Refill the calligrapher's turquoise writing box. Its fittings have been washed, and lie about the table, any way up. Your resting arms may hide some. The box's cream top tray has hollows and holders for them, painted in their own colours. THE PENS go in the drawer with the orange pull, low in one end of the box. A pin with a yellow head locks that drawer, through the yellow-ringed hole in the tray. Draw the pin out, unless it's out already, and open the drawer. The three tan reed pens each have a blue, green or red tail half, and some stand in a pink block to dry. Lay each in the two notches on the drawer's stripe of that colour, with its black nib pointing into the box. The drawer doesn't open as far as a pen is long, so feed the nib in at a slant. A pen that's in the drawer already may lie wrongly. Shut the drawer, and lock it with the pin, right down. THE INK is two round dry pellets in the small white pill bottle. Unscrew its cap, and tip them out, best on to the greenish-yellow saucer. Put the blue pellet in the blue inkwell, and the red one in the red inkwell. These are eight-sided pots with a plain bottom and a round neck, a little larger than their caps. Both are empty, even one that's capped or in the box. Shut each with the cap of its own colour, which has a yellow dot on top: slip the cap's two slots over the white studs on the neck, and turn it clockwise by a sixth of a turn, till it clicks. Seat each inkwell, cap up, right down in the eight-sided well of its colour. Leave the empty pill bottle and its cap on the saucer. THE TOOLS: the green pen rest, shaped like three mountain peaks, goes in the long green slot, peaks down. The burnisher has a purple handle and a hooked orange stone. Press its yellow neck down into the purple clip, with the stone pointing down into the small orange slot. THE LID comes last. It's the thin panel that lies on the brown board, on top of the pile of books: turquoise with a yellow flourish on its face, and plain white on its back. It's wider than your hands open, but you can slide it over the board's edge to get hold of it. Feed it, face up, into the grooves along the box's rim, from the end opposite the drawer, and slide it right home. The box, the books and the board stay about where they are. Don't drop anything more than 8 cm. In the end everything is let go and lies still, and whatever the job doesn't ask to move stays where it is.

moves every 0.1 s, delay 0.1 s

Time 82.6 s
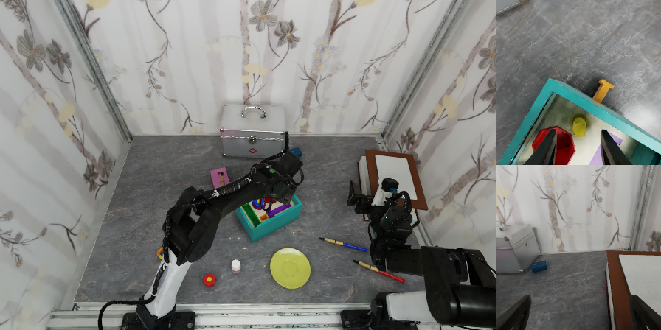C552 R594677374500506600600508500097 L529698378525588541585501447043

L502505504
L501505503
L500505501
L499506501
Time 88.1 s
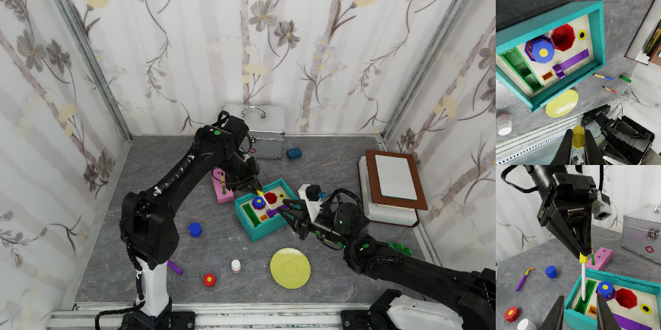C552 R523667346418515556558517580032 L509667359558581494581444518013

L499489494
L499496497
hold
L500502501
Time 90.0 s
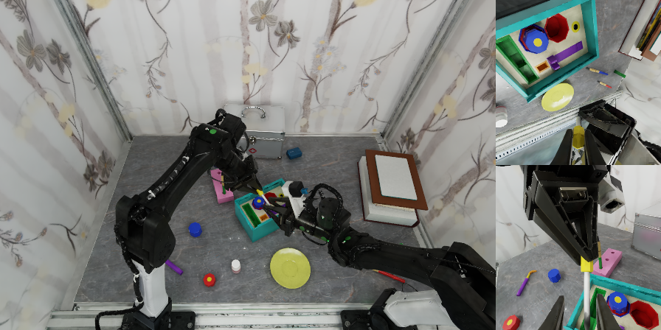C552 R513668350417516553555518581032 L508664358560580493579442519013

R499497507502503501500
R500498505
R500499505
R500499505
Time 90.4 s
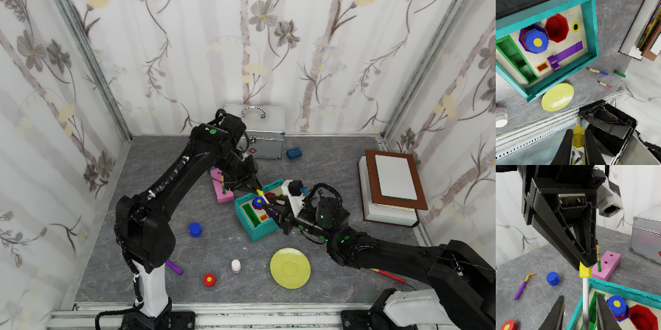C552 R513668350417515554556518581032 L508664358560580493579442519013

R500499504
R500499504
R500500502
hold
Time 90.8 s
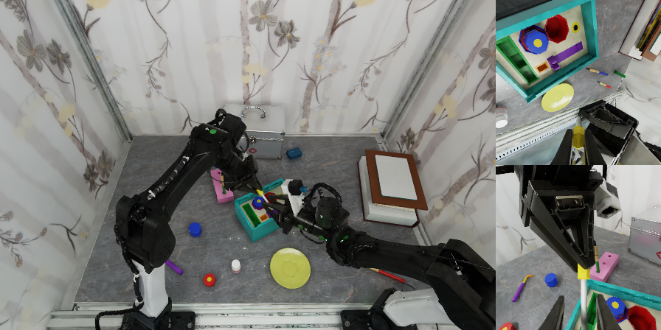C552 R513668351418514556557517580032 L508664358560580493579442519013

hold
R500500500500500501468
R500501500500499500468
R500501500499499500487
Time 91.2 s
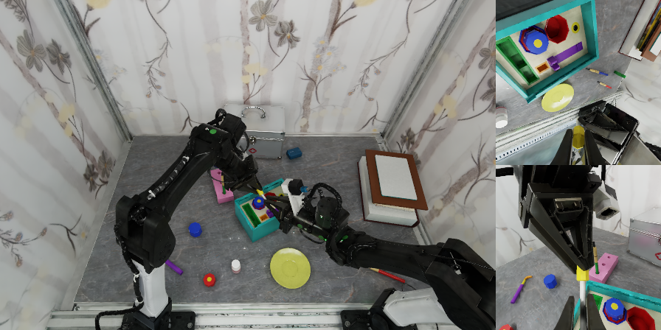C552 R513668352419514557558517579005 L508664358560580493579442519013

R499501498499499500495
R499501498499499500495
R499501499499499500495
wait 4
L501500500500500499515
L501500500500500499515
L501499500501500499513
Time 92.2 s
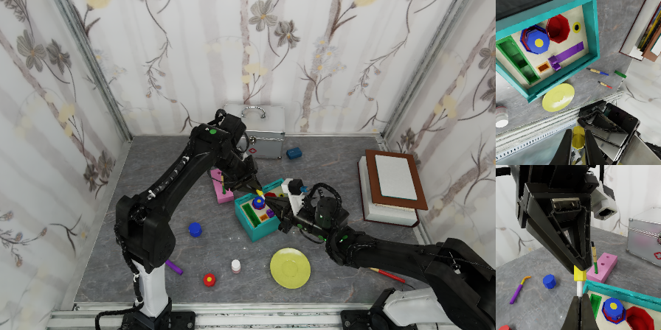C552 R513668351418514556557518580005 L508664358560580494579442518026

hold
R502501501 L499498498
R502501501 L499498498
R502501501 L496494498
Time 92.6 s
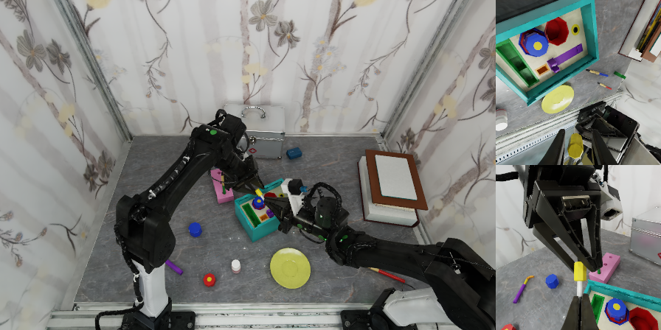C552 R513668351418514555557518580005 L508665358560580494579442518026

R502501502 L494491499
R502500502 L484481499501501501500
R502500501 L475471500503501501500
R495502506498502498496 L458467499512503503500
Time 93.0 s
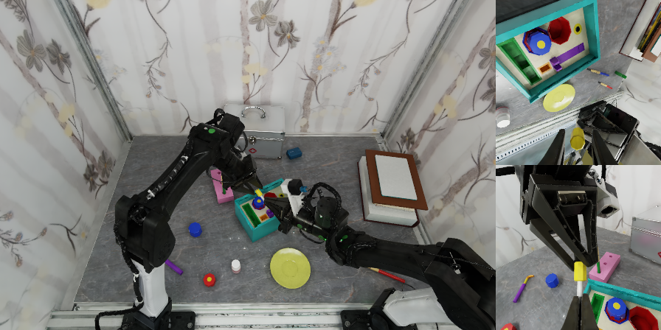C552 R513668351418514555557518580005 L505661359560580495579442518026

R489505511494504497496 L444470495518506506500
R471514521486509492496 L426477485527509513500
R457524527479514488496 L415479480536512518500
R446541526473521480496 L409489473540514525500
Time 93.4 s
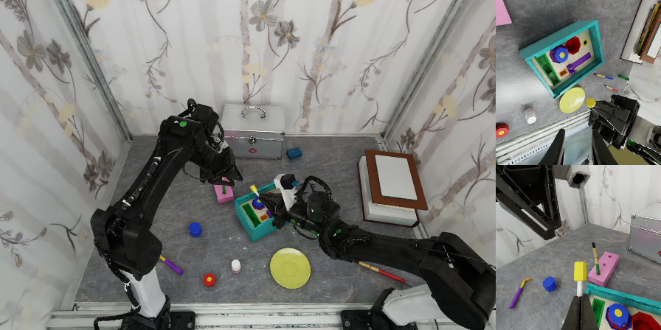C552 R504668356421522557561522576005 L486654357554583510584445503027

R446556523471527474496 L408496473542515530500
R454572510475531467496 L415504475539516535500
R465583500479533463496 L420509477535515538500
R486586492487529465496 L440507486527513533500
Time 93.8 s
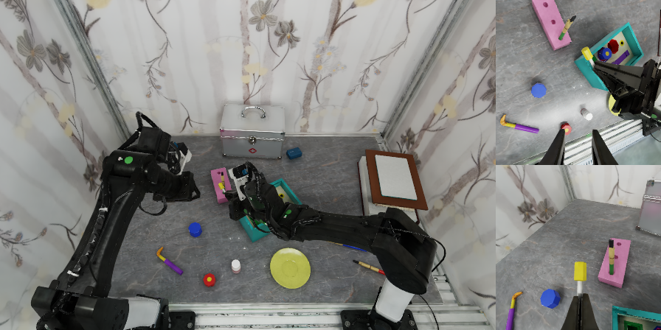C552 R476683360446555564582518554005 L457655343530587538595478476027

R501581491493525469496 L455505492520510527500
R516572495497518478496 L474500502513507518500
R517560500500513486496 L485498506508504511500
R515548503501509493496 L492496507506502506500
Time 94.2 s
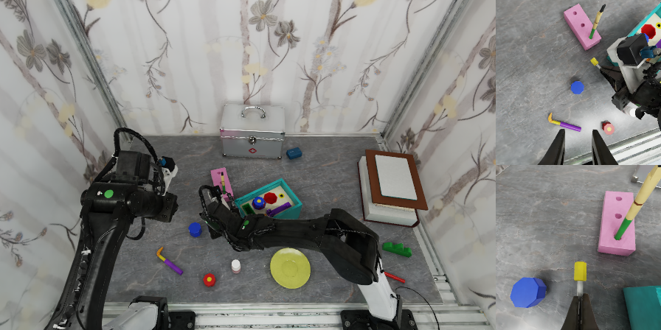C552 R475703357468567566591503542005 L449657341519587546595496468027

R511543503502506496496 L494496506505501504500
R509536503502504498496 L495496505504500503500
R507530502501503498496 L495496504503500503500
R506519502501503499496 L497496503503499502500
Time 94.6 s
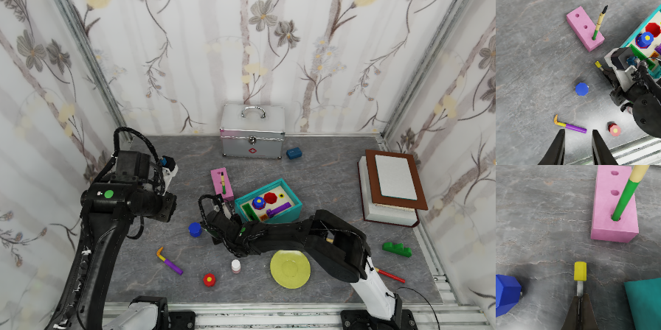C552 R477713358472568568592500539005 L448657342517586547594499467027

R505512502502503500496 L498497502
R506510501501503499496 L499497501
R507511501501503498496
R508512500500502497496
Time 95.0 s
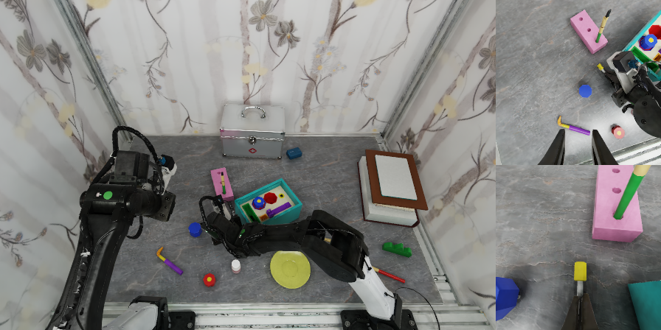C552 R476713358471567568592501538005 L448656342516586549594501467027

R508512500500502497496
R507512499500502497496
R506510499
R503505500
